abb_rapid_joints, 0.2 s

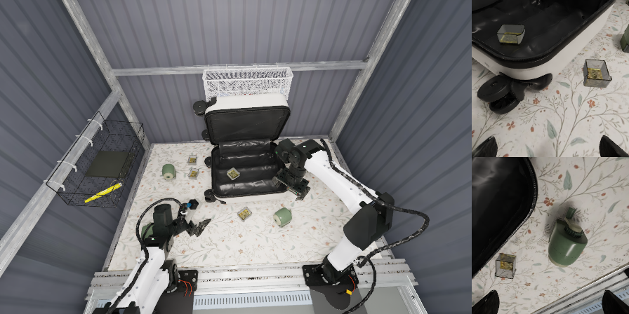R joints 27 97 95 -87 -2 70, 265 -162 185, -1 4 -100, -68 -73 -3, 86. L joints -1 45 11 -2 42 26, 228 189 98, 59 -68 -44, -76 -66 0, 86. Camera -124 49 873, 65 -1 -76, -4 -100 -2
T_ROB_R: MoveAbsJ [27.2,97.4,94.8,-87.2,-2.1,69.8], vmax, fine, tool0;
T_ROB_R: g_MoveTo 86.2;
T_ROB_L: MoveAbsJ [-1.0,44.9,10.8,-2.5,42.1,26.3], vmax, fine, tool0;
T_ROB_L: g_MoveTo 85.6;

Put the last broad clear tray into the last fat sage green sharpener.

T_ROB_R: MoveAbsJ [30.1,100.1,100.7,-88.4,4.1,64.2], vmax, fine, tool0;
T_ROB_L: MoveAbsJ [13.8,46.6,14.2,-16.8,53.7,41.5], vmax, fine, tool0;
T_ROB_L: g_MoveTo 86.4;
